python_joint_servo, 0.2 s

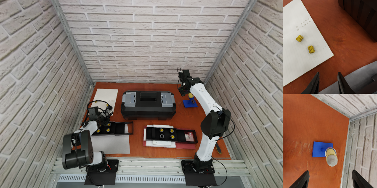R joints 12 111 109 -60 30 -14, 473 -291 222, 49 -40 -77, 17 -83 54, 67. L joints 13 80 32 -3 19 42, 331 326 58, 64 -18 -74, -49 -84 -22, 30. Camera -118 60 895, 63 0 -78, 1 -100 1
right.servo_j([0.211, 1.936, 1.900, -1.051, 0.520, -0.242])
right.gripper.move(0.067)
left.servo_j([0.235, 1.397, 0.553, -0.054, 0.335, 0.729])
left.gripper.move(0.030)

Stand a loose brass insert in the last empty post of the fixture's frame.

right.gripper.move(0.066)
left.servo_j([0.255, 1.520, 0.604, 0.165, 0.380, 0.534])
